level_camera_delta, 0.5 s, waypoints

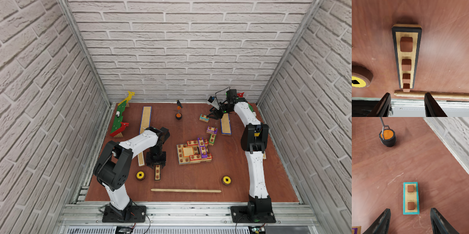R 236 816 699, -64 71 30, 44 2 90, 57. L -96 839 333, 0 97 -24, 100 1 4, 44. Camera 903, 0 78 63, 100 0 0

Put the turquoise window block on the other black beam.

R495512504502498499501 L500500500500500500501
